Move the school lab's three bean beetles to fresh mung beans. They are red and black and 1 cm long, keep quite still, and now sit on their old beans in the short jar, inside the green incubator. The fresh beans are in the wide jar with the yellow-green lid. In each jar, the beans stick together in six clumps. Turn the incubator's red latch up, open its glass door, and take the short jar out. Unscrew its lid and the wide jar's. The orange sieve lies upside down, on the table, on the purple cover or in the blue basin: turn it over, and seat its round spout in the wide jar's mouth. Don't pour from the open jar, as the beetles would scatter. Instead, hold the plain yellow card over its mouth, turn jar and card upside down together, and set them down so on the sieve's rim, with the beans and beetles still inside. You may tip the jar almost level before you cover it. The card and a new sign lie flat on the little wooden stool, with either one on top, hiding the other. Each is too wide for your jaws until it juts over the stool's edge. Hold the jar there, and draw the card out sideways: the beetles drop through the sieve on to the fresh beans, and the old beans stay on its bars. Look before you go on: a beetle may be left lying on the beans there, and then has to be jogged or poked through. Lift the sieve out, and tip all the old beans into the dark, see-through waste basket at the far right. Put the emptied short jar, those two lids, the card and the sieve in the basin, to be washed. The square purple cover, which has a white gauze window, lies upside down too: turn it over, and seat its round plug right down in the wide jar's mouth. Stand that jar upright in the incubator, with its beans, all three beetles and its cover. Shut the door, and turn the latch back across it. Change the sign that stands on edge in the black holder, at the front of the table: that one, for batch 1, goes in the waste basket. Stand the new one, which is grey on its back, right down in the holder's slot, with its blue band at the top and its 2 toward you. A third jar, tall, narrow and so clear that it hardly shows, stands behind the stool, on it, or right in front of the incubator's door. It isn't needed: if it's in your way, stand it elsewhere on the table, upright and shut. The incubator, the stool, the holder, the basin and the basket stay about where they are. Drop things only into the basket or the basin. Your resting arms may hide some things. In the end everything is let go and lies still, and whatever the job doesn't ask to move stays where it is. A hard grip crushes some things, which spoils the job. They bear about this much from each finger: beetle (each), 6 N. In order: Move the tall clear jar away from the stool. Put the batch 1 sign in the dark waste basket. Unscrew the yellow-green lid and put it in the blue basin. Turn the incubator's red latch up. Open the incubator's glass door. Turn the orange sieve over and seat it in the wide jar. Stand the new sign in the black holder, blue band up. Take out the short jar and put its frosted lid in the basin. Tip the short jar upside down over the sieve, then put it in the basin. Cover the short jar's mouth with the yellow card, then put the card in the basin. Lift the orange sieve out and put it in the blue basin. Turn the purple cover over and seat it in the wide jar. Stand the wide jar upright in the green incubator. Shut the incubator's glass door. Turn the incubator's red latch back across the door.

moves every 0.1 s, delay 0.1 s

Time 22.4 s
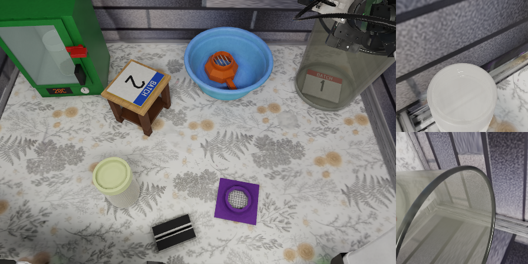C561 R579597378521557579525418552094 L380634275425546548555501584078

R478495471494501505500 L506466509505502507500
R477492470495501505500 L498466510509499505500
R474492468494502506500 L490465512514498504500
R470492466494501506500 L486461516516498504500
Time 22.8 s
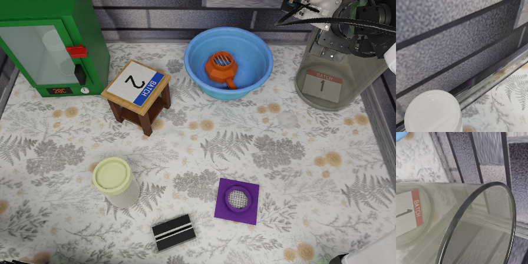C561 R570599371518564575529424558094 L383626281428539557562499579078

R466494465493500507500 L482465520518497500500
R467499465492501507500 L480470524518498498500
R470501466492502506500 L480475525518498496500
R469505467492501506500 L480477524518497495500
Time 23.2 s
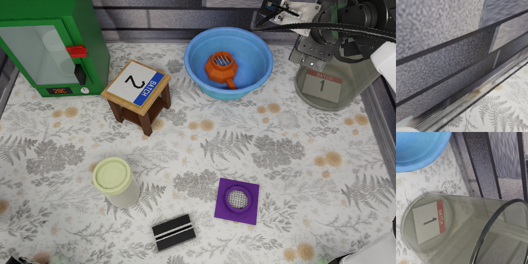C561 R557599364512570571532430563094 L380620289433533566565485574078

R470509468492501506500 L482480526519497494500
R471510469492501506500 L484482527518499494500
R471512470491501506500 L486484527517499494500
R471515470490501506500 L488486527517499493500
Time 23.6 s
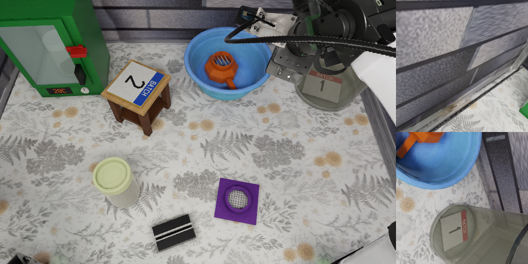C561 R545601357506575566535436568094 L377616298437528572565468569078

R470518470489501506500 L490486528517499493500
R479515477491501504500 L492488520513498496500
R477516477491501505500 L493489520513498495500
R473518475490500505500 L494489522514499494500
